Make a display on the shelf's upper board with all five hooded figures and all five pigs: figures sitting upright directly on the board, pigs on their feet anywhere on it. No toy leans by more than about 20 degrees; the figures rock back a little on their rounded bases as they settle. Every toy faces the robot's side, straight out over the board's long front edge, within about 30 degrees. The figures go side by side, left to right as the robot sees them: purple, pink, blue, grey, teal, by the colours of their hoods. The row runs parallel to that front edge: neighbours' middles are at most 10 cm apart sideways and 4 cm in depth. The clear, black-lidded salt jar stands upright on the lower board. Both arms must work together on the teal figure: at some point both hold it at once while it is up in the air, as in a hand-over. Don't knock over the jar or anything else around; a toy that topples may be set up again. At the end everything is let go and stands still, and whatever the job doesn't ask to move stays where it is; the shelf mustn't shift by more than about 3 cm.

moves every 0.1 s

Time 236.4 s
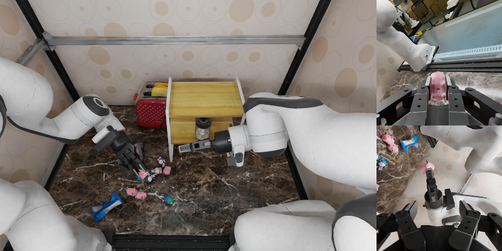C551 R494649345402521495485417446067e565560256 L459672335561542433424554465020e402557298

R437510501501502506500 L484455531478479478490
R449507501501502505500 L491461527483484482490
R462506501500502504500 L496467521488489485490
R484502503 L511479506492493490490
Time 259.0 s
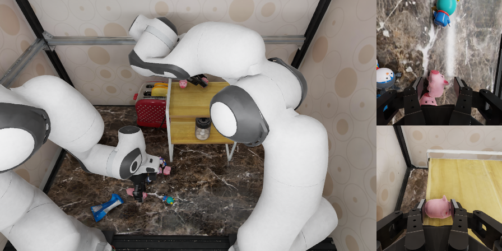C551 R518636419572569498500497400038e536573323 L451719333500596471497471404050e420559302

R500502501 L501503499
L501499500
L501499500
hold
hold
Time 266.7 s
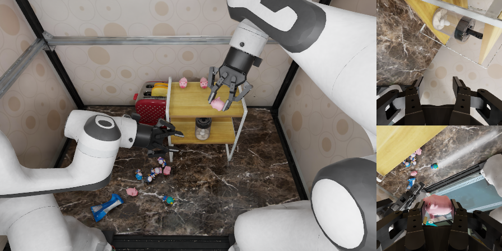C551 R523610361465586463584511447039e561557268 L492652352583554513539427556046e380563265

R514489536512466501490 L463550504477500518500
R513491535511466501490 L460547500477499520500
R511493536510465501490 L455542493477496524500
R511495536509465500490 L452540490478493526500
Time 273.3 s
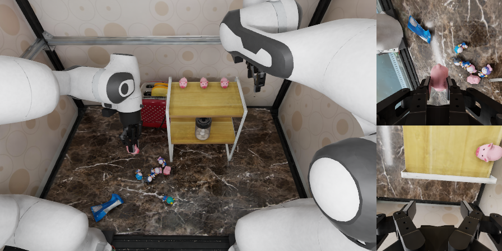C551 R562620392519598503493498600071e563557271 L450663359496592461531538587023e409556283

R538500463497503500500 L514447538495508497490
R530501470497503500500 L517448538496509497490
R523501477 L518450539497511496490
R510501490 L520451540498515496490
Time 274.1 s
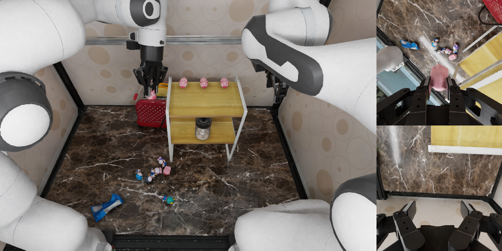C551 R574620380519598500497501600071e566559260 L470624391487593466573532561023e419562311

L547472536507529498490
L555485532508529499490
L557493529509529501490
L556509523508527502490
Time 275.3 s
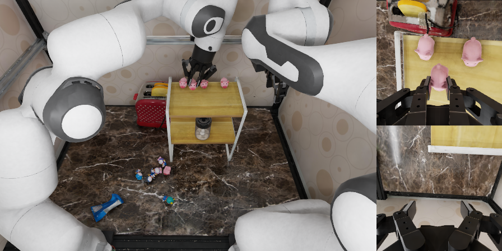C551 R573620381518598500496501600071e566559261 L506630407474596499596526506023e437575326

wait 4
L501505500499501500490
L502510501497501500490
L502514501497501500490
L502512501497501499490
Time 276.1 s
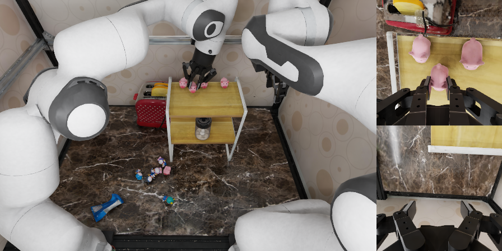C551 R573620381518598500496501600071e566559261 L507634407473596496596527504023e438577328

L501508499
L501507499
L500505499
hold
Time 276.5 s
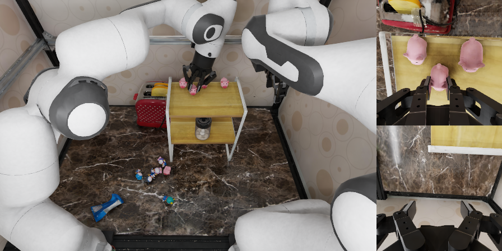C551 R573620381518598500496501600071e566559261 L507637407474596495596526503023e437577328

hold
hold
hold
hold
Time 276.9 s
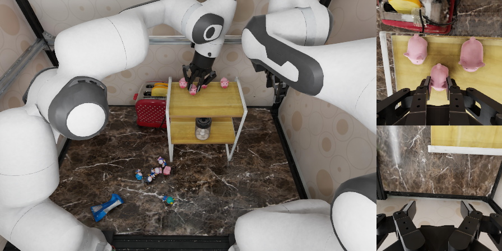C551 R573620381518598500496501600071e566559261 L507637407474596495596526503023e437576328

hold
hold
hold
L500500500500500500533
L500500500500500500533
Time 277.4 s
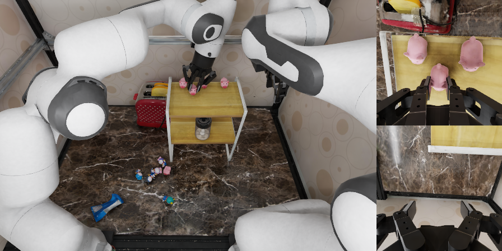C551 R573620381518598500496501600071e566559261 L507637407474596495596526503027e437576328

L500500500500500500533
L500500500500500500524
L500500500500500500515
L500500500500500500506
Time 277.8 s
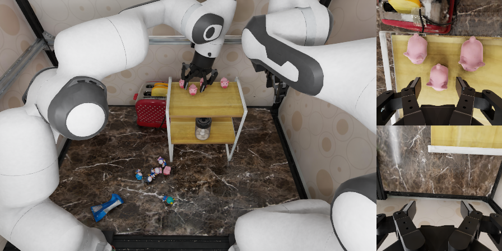C551 R573620381518598500496501600071e566559261 L507637407474596495596526503055e437576328

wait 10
L500499500
L504486501
L507473501
L501465499497501500500
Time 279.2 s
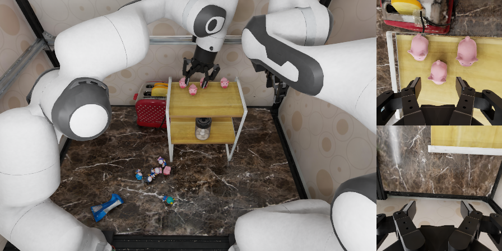C551 R573620381518598500496501600071e566559261 L508629406475597495597525503055e438577328

L492469497495502499500
L470478490491504496500
L455482481489505493500
L443491470487507491500
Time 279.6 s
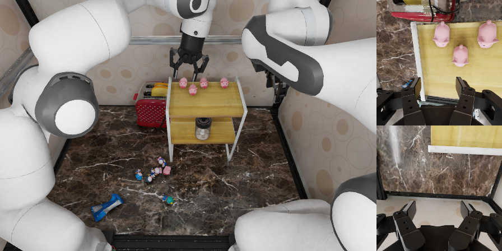C551 R573620381518598500496501600071e566559261 L495620401480597483598519493055e431572324

L445498466487509489500
L453510458488511488500
L457513455490513487500
L468517447494516487500
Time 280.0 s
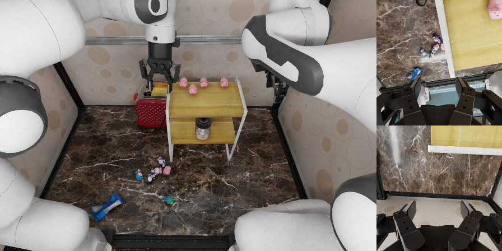C551 R573620381518598500496501600071e566559261 L475622384492595469596499474055e417560304

L478521443495519487500
L492529442498523488500
L498534445501526489500
L506539450504528491500
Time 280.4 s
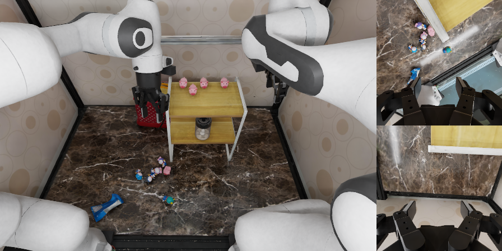C551 R573620381518598500496501600071e566559261 L471634361497595468579483442055e412557281

L509542451505529492500
L512547458505529494500
L513550462506528495500
L513553468506528497500
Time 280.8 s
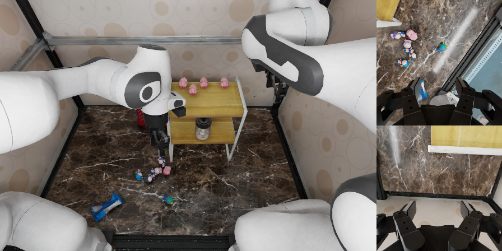C551 R573620381518598500496501600071e566559261 L475651345494597475550482416055e408558268

L513555471507529498500
L512558476507529499500
L512559479507528500500
L511561482506527501500
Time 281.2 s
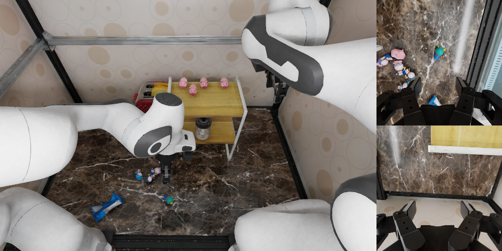C551 R573620381518598500496501600071e566559261 L479674333489599489510490401055e408558267

L511561485506527501500
L508561489506525501500
L506560492506523502500
L503547497504517502500
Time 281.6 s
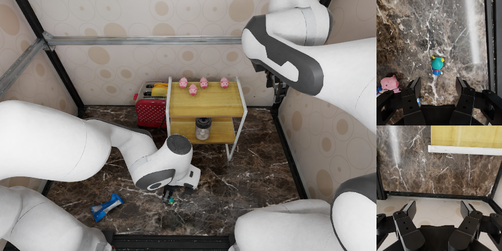C551 R573620381518598500496501600071e566559261 L481702327485599503471498404055e418557282

L502534500503512501500
L500513504502506501500
L501504501
L503499499
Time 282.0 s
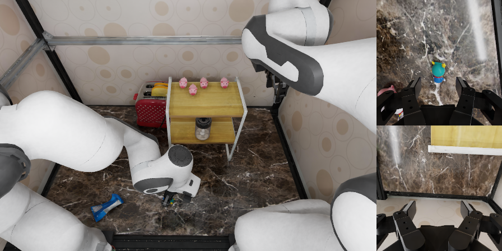C551 R573620381518598500496501600071e566559261 L481708327484599506464500407055e423558291

L502499500
hold
hold
hold
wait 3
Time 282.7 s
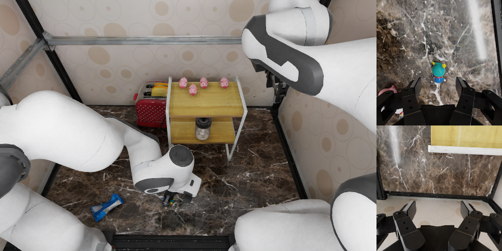C551 R573620381518598500496501600071e566559261 L482708327484599506463500407055e423558291

hold
hold
L500508500499499502489
L499516501498498504489
L498524502498499504492
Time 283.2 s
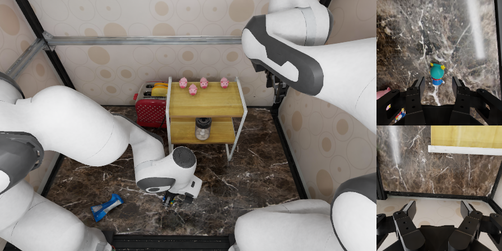C551 R573620381518598500496501600071e566559261 L481712327480598504465497406044e425560297

L497525504499499503500
L496522503
L497519501
L499510500
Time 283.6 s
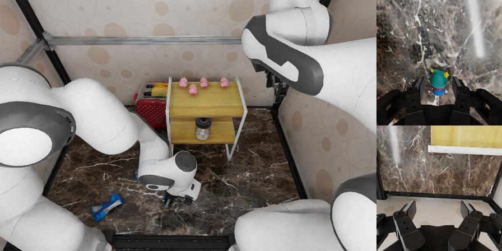C551 R573620381518598500496501600071e566559261 L479721328478597503466496406044e429564309

L500503500
L501498501
hold
hold
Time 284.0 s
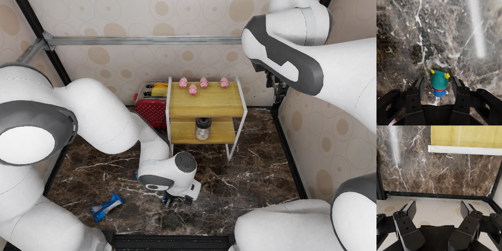C551 R573620381518598500496501600071e566559261 L480721328478598504466496406044e430564310

hold
hold
hold
hold
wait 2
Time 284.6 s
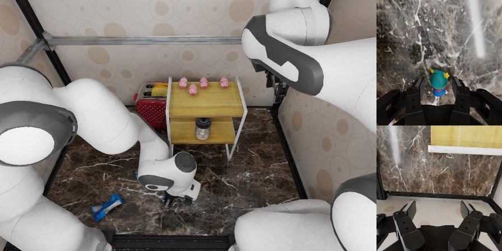C551 R573620381518598500496501600071e566559261 L480721328478598504466496406044e430564309

R488500493497507502473 L501500500500500500460
R476500486494514505473 L501500500500500500460
R462499480490522508477 L500500500500500500460
R458499479488528509486 L500500500500500500469
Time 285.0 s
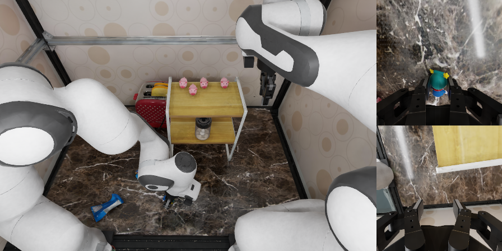C551 R564620375510599489516509598049e565558263 L480720328478598504466496406026e430564309

R459499478486531508500 L500500500500500500474
R462499480485532507500 L500500500500500500474
R464501480485532506500 L500487500500500500474
R465502481485532506500 L500475500
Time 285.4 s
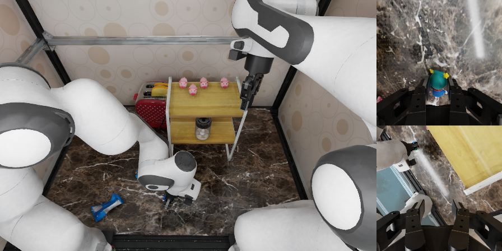C551 R546620366486593466560535572044e563557269 L480718328479598504466496406026e428563305

R464505480485532505500 L502458502502497496490
R464506479484532505500 L504452502503494492490
R467514479484530504500 L508446505504491486490
R468520477484529505500 L513444507503488482490
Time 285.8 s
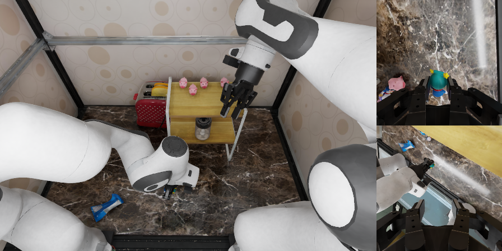C551 R531624358461581457580553527044e562557268 L484697331494600507477506403026e416557279

R475524480487523504500 L519443509501486478490
R481523484490517503500 L520445510499485476490
R490512493495508500500 L522447512496484473490
R497503499 L525447512495484471490
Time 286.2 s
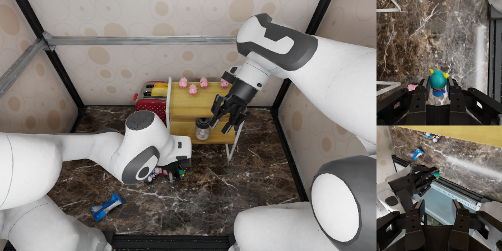C551 R525631353450574456581558505044e562557265 L493673336529595507504507400026e399559263

R501498501 L526448513492485470490
L527448514491485470490
R501502499 L529448515489486471490e482501509
L531449516489487471490e489499513
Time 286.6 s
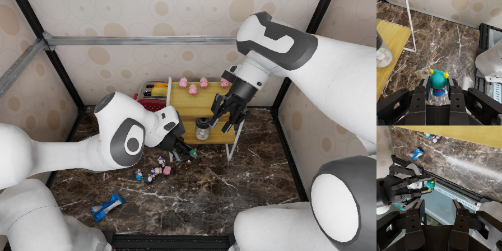C551 R525631353450575456582558505044e562557265 L505650342565576505525485404026e388560266

L532460515490491476490
L532471514492493481490
L527491510494495489490
L523500506497497493490
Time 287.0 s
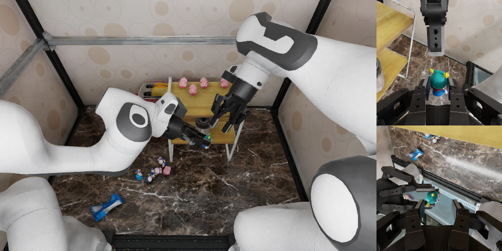C551 R525631353450575456582557505044e562557265 L517640346581559505529468410026e390559273

L510506502498499497490
L504501502
L500499502
hold
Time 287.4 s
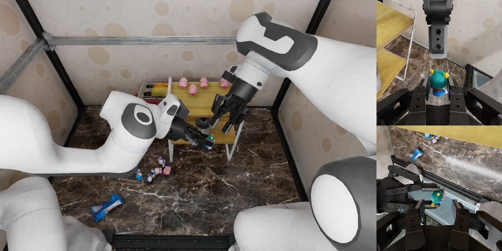C551 R525631353450575456582557505044e561557265 L518641347582557505529466410026e392558275

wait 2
R495506496499500500500
R491512492497501500500
R488515491497501501500
R489513492
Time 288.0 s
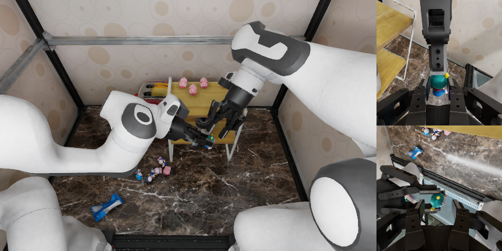C551 R522636350450573454582557502044e561557265 L518641347582557504528466410026e392558275

R491510493
R492509493
R493508495
R494507496
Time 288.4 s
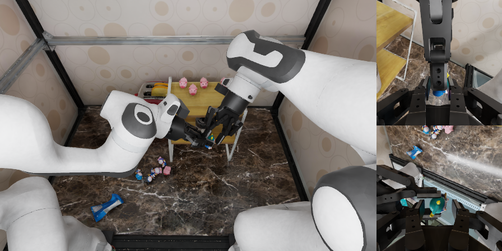C551 R519640347450573454582558502044e561558263 L518641347582557504528466410026e392558275

R496503498
R498501499
hold
hold
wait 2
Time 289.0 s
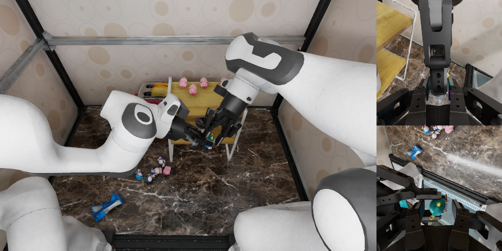C551 R519640347450573454582558502044e561558263 L518641347582557504528466410026e392558275

R499499500500500500460
R499499500500500500460
R499499500500500500460
R500499500500500500469
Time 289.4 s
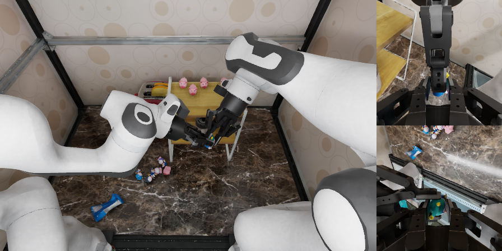C551 R519640347450573455582558502026e561558263 L518641347582557504528466410026e392558275

R499499500499500500474
R499499500499500500474
R499499500499500500474
hold
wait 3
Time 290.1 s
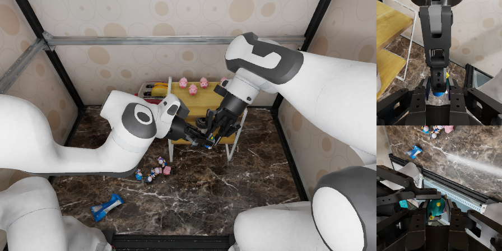C551 R519640347450573454582558502026e561558263 L518641347582557504529466410026e392558275

hold
hold
L500500499501500500514
L500500499501500500514
L500500499500500500514
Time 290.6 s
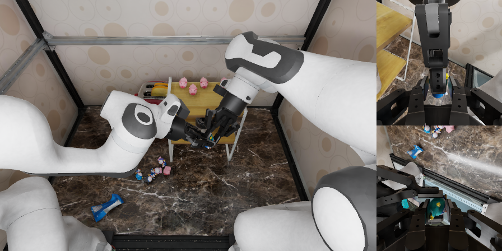C551 R518640347449573454582558501026e561558263 L519641346582557505528467410037e392558275

L499500500499499500507
R503502501 L488492500
R502501500 L476484499
L467489498503504502500
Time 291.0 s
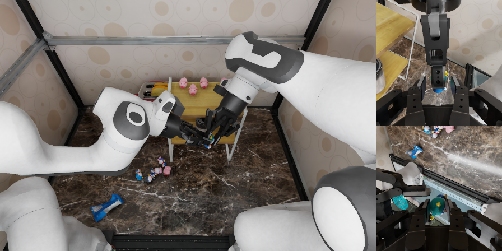C551 R518640347449573454582558502026e561558263 L513637346582557505528468409040e387559271

L467501497507509505500
R505489506501505496490 L464520499512518511500
R510477511501511492490 L458527499517525514500
R518465523502520485490 L455532499517530514500
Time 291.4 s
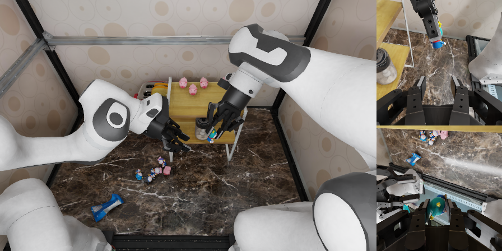C551 R521634351451578461586550491026e561558261 L498646346572570496502491400040e382562266

R522463529501526481490 L459531500518532513500
R523469536502530481490 L467530501517533512500
R523474537501531482490 L469531503516533511500
R524480537501532483490 L474531504515534509500
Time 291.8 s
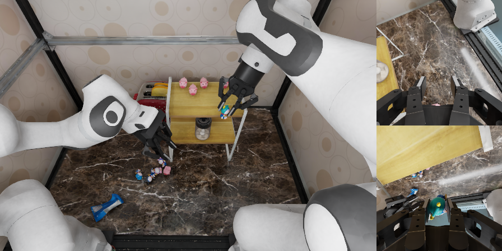C551 R530622364459589480585530457026e558559258 L485657346556582485459512410040e384561268

R522481537501532483490 L477531505515534509500
R521488538502531484490 L480531506514535509500
R521492538502528486490 L482531505513535509500
R517506530502523490490 L483530507512535508500
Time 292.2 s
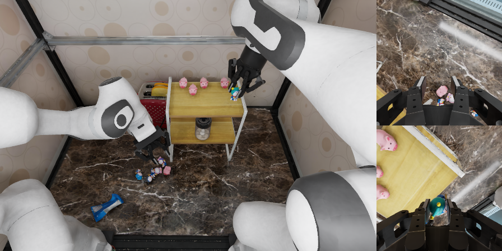C551 R541617381476597498559513421026e553558262 L475672348533592480414520453040e392558277

R513516522502519492490 L483530506512536508500
R505527510502516493490 L483531507511536509500
R501530504503514493490 L483532507510536510500
R500518500502508496490 L483534507509536511500
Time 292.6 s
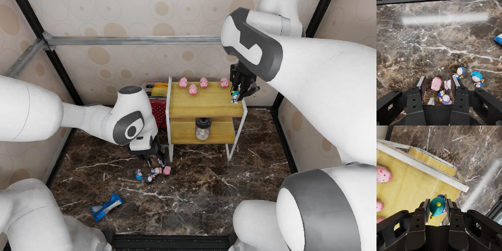C551 R543627385486599504542510410026e551558263 L468686351509598484401511509040e401556286

R501505499 L484536507508536512500
R502496500 L483539506505535513500
R501498499 L483542506504534513500
L487537504502527511500
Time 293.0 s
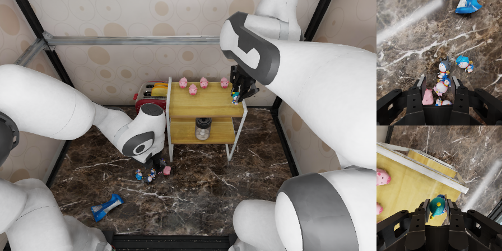C551 R544627385487599505541510409026e551558262 L461702353485599493419492558040e413557295

L490532503501520509500
L495515502500510504500
L499503503
L500496501
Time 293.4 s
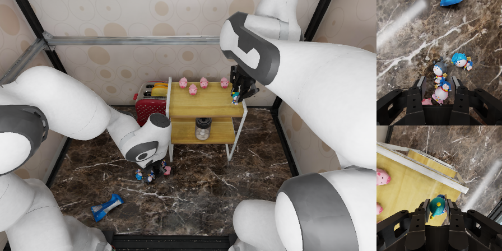C551 R544627385487599505541510409026e551558262 L460708354479598496428487568040e420559300

L498498499
L498500499
hold
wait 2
R500506500501501501490 L496509500499499500500
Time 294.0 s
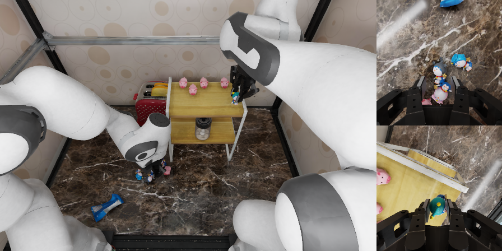C551 R543627385486599505541510409026e550558262 L459708353479598496428487568040e420559301

R500511501 L494517500499499501500
R501515501501502501490 L494525500
R500514501 L496524500
R499510501 L496519500
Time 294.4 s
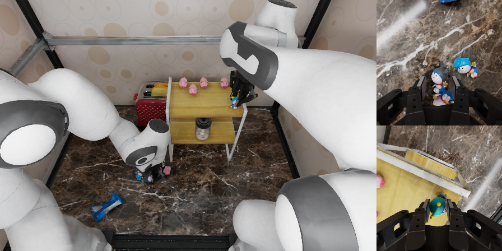C551 R544632385485599506539512409026e550559261 L457717353478597494427487568040e425561306

R499508501 L495516500
R500504502 L497509500
R500502502 L499503500
R500501502
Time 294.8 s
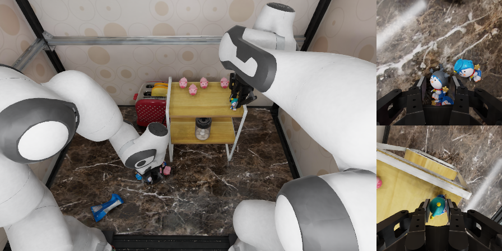C551 R544634385485599506539512409026e550559261 L456720353478597494427487568040e428563308

hold
hold
hold
hold
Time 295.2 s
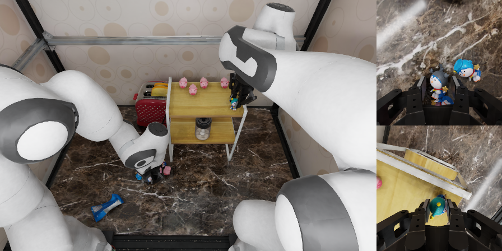C551 R544634385485599506539512409026e550559261 L456720353478597495427487568040e427563308

hold
hold
hold
R500499500501500500522 L500500500499499500460
R500499500501500500522 L500500500499499500460
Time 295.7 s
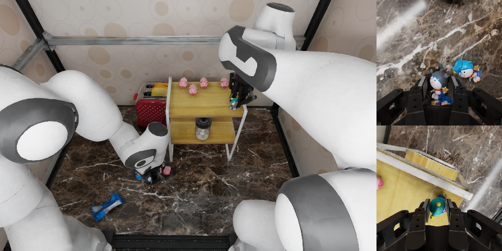C551 R543634385485599507539512409030e550558262 L456720353478597494427487567032e427563308

R500500499500500500522 L501500501500500500464
R500500499500500500514 L501500501500501500473
R500500499500500500505 L501501501500500500473
L501501500500500500473
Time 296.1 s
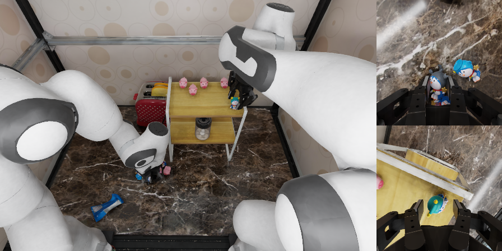C551 R543634385485599507539512409048e551559261 L456720353478597494427487567027e426562307

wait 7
L500500501
hold
hold
R502489499 L500486500
R503479498 L500471500
R504470497497504503500 L502449499500486495490
R504470497495508504500 L504438497501473491490
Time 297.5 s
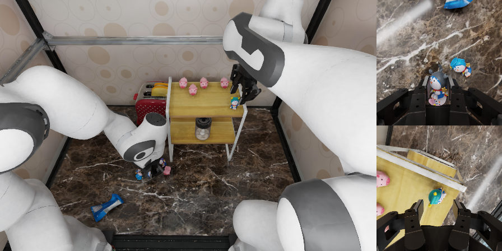C551 R544625384483598506535512407048e551559260 L458706354483598492418490556027e417559299

R502474496492512507500 L508440495499467489490
R498477493491515508500 L511445494498465490490
R494485485488518509500 L516452495497464490490
R492490480486520509500 L515454496496464491490
